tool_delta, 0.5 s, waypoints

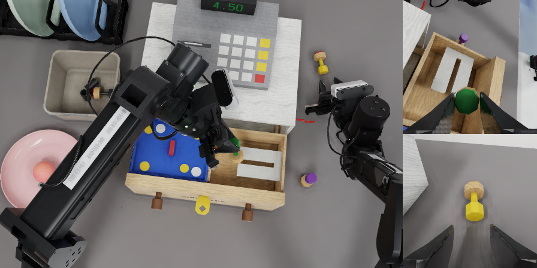R 329 876 381, -16 43 89, 99 2 17, 36. L 67 690 180, 69 70 -21, 15 -42 -90, 23. Camera 907, 2 96 28, 100 -2 0

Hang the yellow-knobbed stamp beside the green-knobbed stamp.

R501499502499501499499 L461478536521475554477
